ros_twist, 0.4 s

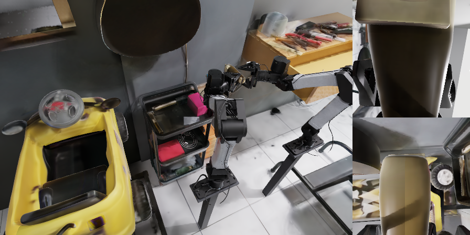R 361 -48 283, 54 84 -4, -5 -1 -100, 75. L 329 -14 292, 21 -98 -2, 3 -1 100, 39. Camera -314 601 912, 62 -28 -73, -41 -91 0

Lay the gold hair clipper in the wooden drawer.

right_twist: {linear: {x: 0.019, y: 0.029, z: -0.001}, angular: {x: -0.01, y: 0.00, z: -0.01}}
right_gripper: {position: 0.076}
left_twist: {linear: {x: 0.000, y: 0.000, z: 0.001}, angular: {x: 0.00, y: 0.00, z: 0.00}}
left_gripper: {position: 0.000}
